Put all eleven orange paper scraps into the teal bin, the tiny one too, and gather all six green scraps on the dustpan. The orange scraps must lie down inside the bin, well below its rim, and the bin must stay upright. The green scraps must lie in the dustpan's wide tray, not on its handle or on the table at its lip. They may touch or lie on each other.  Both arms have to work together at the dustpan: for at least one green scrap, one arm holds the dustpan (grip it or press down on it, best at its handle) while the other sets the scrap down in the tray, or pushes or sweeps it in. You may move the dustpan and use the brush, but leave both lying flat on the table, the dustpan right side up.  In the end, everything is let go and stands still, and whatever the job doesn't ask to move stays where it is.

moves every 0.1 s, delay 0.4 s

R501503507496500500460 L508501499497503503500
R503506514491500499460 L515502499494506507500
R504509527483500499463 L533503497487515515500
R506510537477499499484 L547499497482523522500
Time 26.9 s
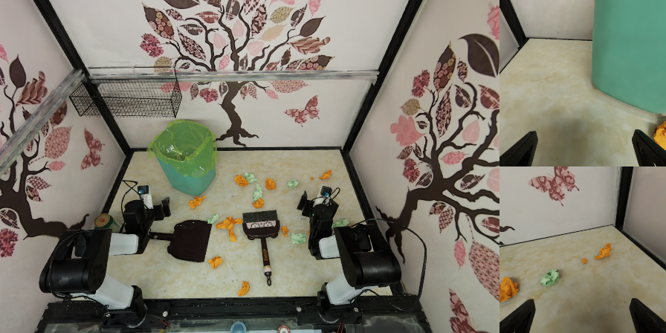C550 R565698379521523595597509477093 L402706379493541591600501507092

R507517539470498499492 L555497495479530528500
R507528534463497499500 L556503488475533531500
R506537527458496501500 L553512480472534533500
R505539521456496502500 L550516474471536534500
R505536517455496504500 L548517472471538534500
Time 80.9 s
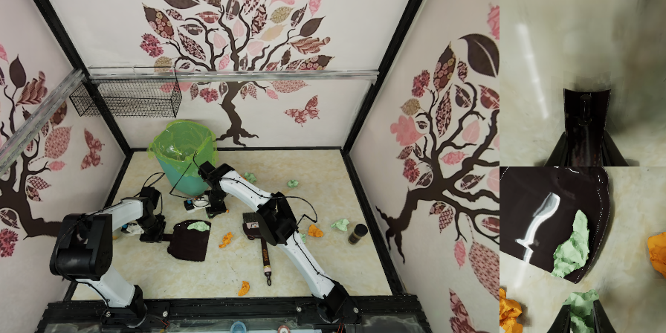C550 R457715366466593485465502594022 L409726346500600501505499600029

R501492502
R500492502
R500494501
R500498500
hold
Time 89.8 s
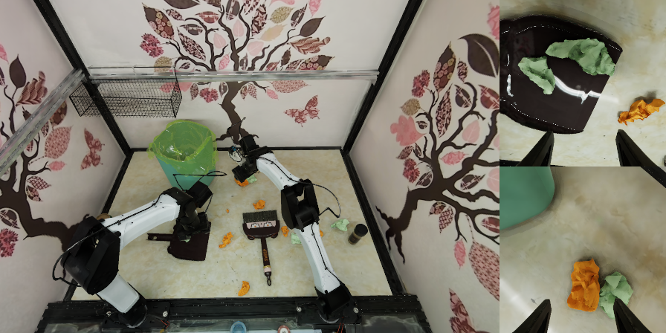C550 R488710415466587535570499571062 L452709342504600504598496521060

R499512500497496502500 L526509509508528502500
R500511499497497501500 L513507509506516502500
R501507500 L506507509505509502500
L503507509504505502500
R499497500 L503507508503503501500
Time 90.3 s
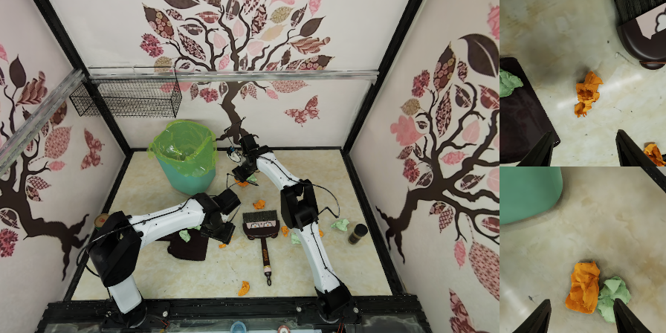C550 R488710415464587533565498576062 L472710340508599509592497461060

R499497500 L503507508503502501500
L503507508503502501500
L502506507
L501504505
L501501503
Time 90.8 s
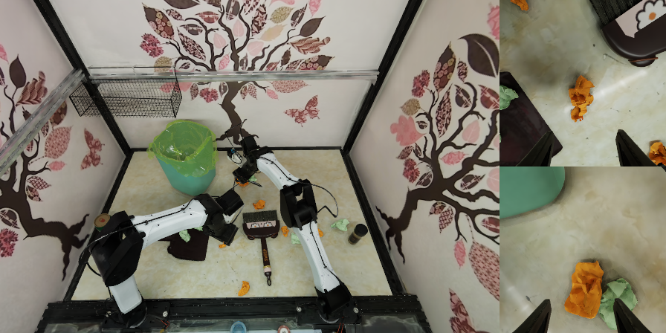C550 R488713415463588530563500577062 L474710341508599511588498452060

hold
hold
hold
hold
R500501499500506500495 L500506501
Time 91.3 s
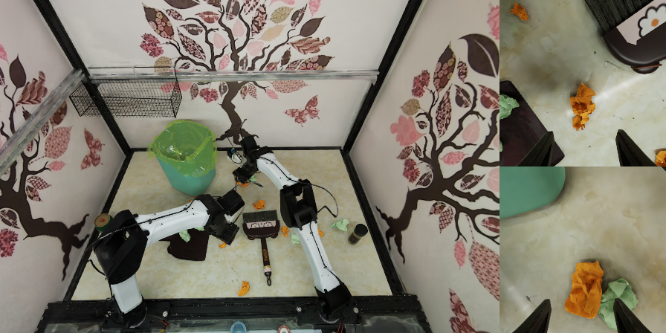C550 R488713415463588530563500577062 L475712343507599513587500451060

R499504499500511500495 L501513502
R498515501501515500500 L501524504
R497518505502517501500 L501533504
R492515510505513502500 L499534502
R489512514506509502500 L499531500
R490509514506506502500 L499521501
R494514511504504500500 L499515501
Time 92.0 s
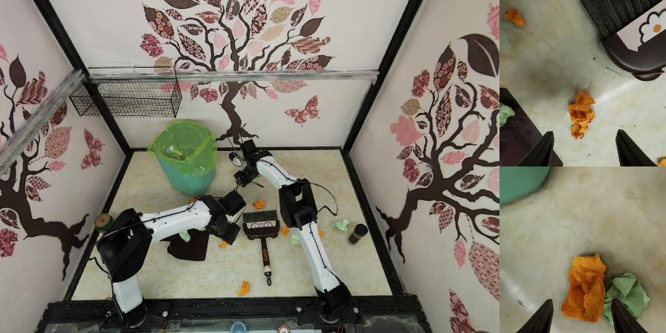C550 R489720414467590529570502572058 L476715344508599514587500451060

R496515507502503499500 L498510499
R497514504 L497508497
R496509503 L495507496498500501488
R496505504 L495506496498500501488
R496504504 L494506495498500502493
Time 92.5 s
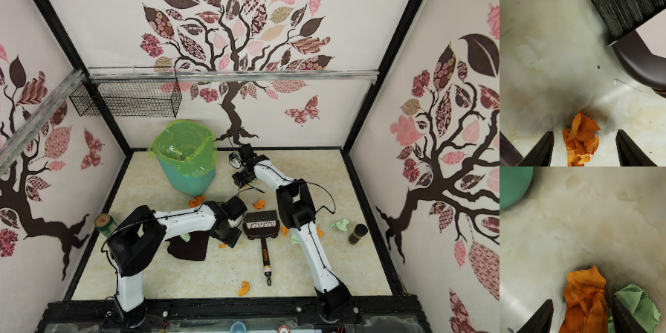C550 R487723416468588536575501566058 L477724345508599514587500450060

R496504503 L495506495
R496504503 L495505496
R498504501 L496504497
R499503501501500500460 L497502498499499500460
R501501501500500500460 L499501499499500500460
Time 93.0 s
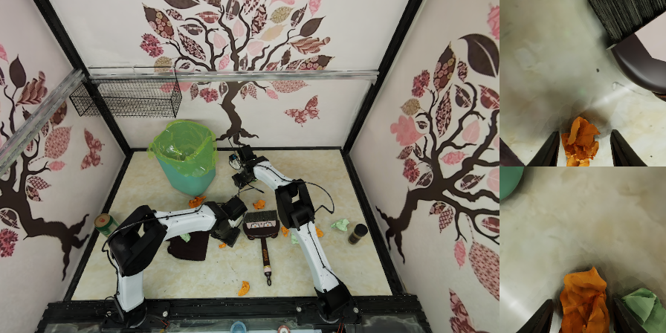C550 R487725417469588536576500565058 L477725345508599514587500450049

R502502499500500500461 L500500499500500500471
R502502499499500500470 L500499500500500500477
R502502499499500500470 L500499500500500500477
R502502498499500500470 L500499500500500500477
R502495498 L500492499
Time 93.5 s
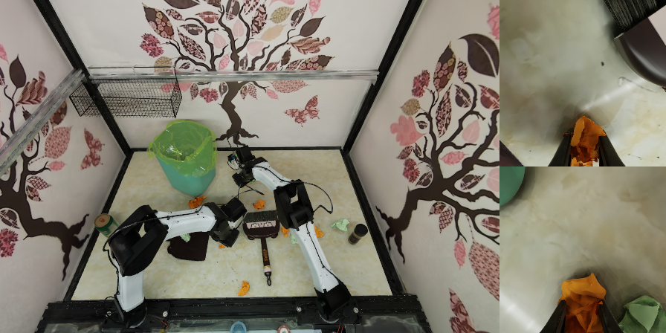C550 R486726418469587538576499565031 L476726344507599513587501450024

R502488498 L500485499
R501473497 L499471499
R501459497 L500456499
R500453499 L502451502
R501453499 L503451503502500497490
R502466496 L500466500
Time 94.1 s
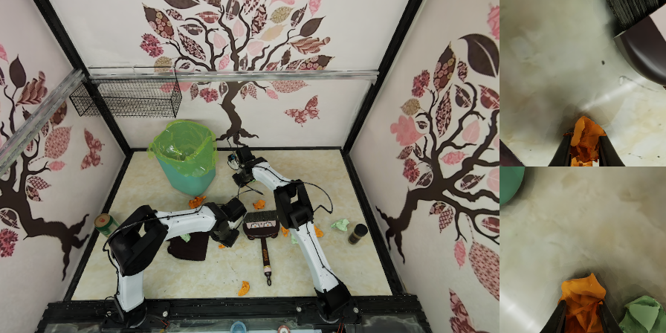C550 R486726417469588537576499565031 L475726344506599512587501450024

R502475495 L498478499
R502479496 L498485499
R501479498 L500485501
R500478500 L502485503502499497490
R500477501 L503485503502499497490
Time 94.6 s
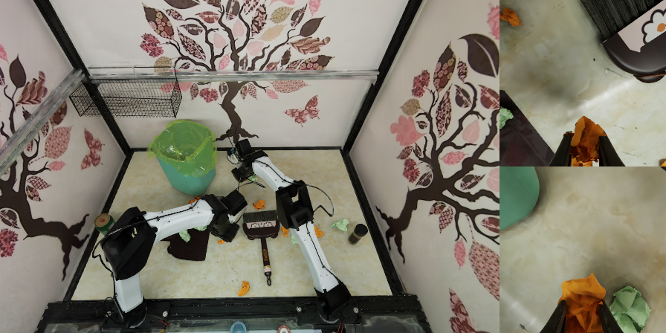C550 R486717418469588537576500565031 L476715344506599512587501450024

R500478501 L503485504503499497490
R499479502503500502490 L503488503502500497490
R499483501 L502494501
R499489501
R499496500 L500502500
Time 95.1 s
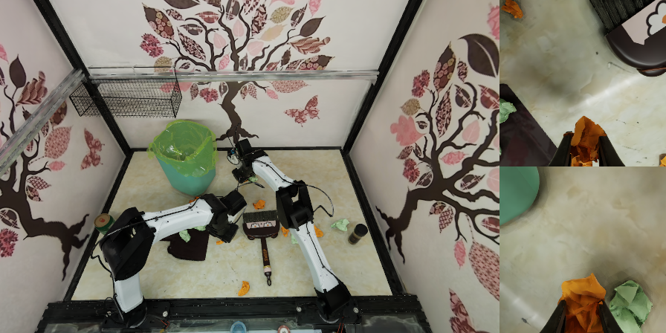C550 R486717417470589535576500565031 L475714344505599511587501450024

L500502500
R499503500 L500502500
R500503500 L500502500
R500503500 L500502500
R500503500
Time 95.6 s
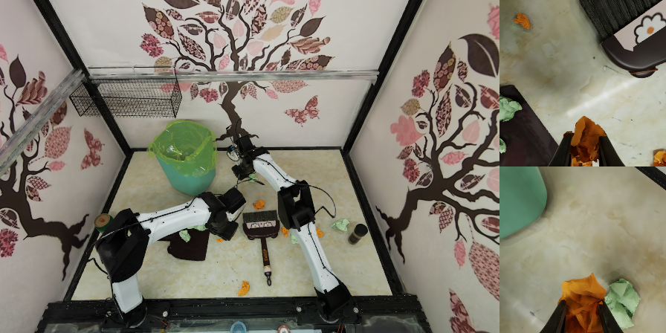C550 R486711417469587538576499565031 L475711344507599513587500450024

R499503500 L500502500
R499503500
R499503500
R499503500
R500503500
R500503500499500500504 L498495504502500500504
R500503500 L497488509503500500500
R500503500 L492467520508499498500
R500503500 L489447529512499497500
R501503492497498500500 L483428537518499496500
R502501484495496501500 L480416541521499496500
R504498461489491503500 L477413541522499497500
R506491442485486505500 L476416541522499498500
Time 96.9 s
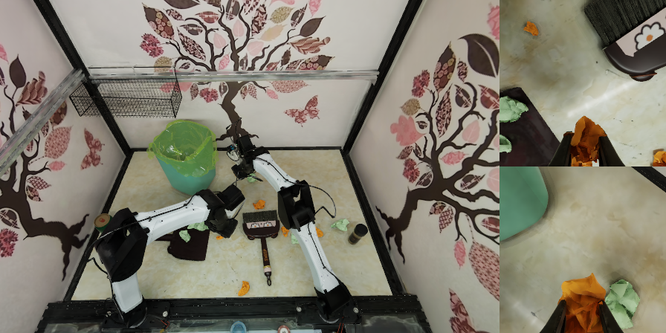C550 R486711417468587538576500565031 L475708348508598515587500451024

R503479425487476506500 L474420540522498499500
R500470418491468507500 L473420540523498499500
R496475411497458506500 L470420542524497500500
R492483408501451505500 L469419545525496500500
R488492406505446505500 L463429551524494503500
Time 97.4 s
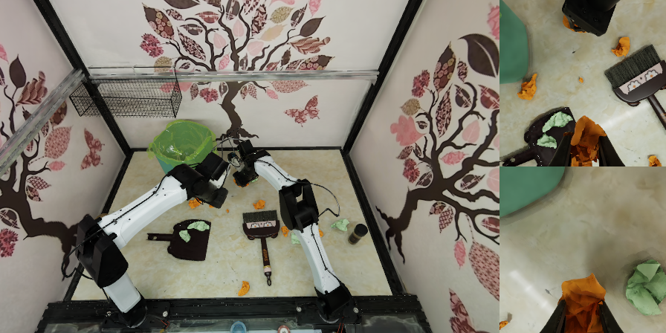C550 R487714405465591523571510569031 L469677365516590540589505455024

R485497408508443506500 L459441557522492506500
R486502411511443508500 L455470563515490510500
R487505417513443510500 L453491566509489513500
R486515430513450510500 L455514563502491514500
R484524442511457510500 L458526559498492514500
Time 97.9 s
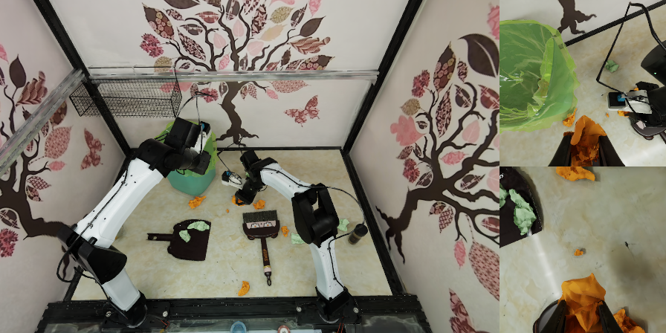C550 R486706374454589499530516594031 L457645384515573567592514464024

R484534462508471508500 L464540550494495513500
R486539477505482506500 L470549544491498512500
R488537488502491504500 L477555533489499510500
R491538491500495502500 L481557527488500508500
R495534489498497500500 L486555518487500505500
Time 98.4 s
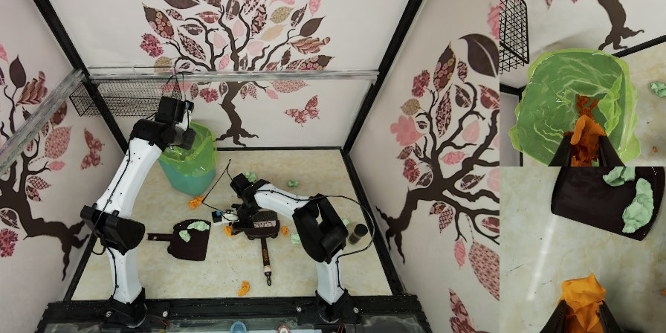C550 R480711345453586481469504595031 L438646409496569572593528477024

R499527488497497499500 L489551513488499503500
R501520489496498499500 L492550506487499501500
R503516489496498498500 L495551500486499501500
R505515488495498497500 L496552497486499500500
R506515487495498497500 L496554495485499500500
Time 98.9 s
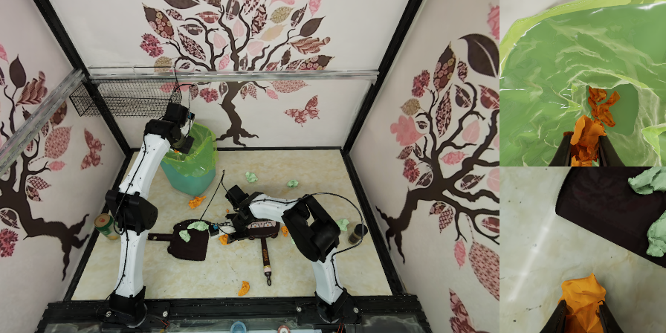C550 R475721343450585482459496591031 L429669420487580558590534474024

R507515487494498497514 L496556493485498500500
R507515487494498497514 L496560491483498501500
R508510488495499497509 L498562489483497500500
R508501491496499498500 L499561488483497498500
R509482497 L500546490488497497500
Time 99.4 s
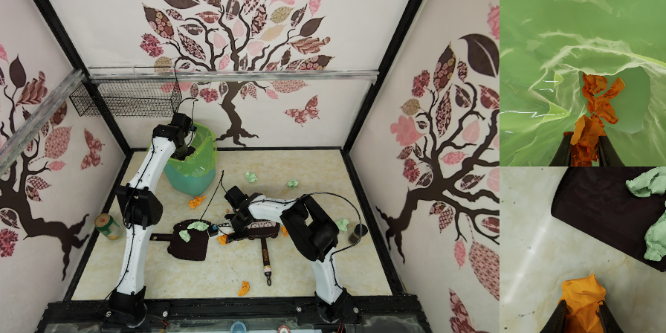C550 R474721344449584483459494591032 L426688420485589543590530469024

R510468502 L501533492491497497500
R515459500 L501519495495497497500
R518451499502500502500 L501514497497497498500
R526452491503500502500 L501511498498498499522
R533459482 L500509498498498499522
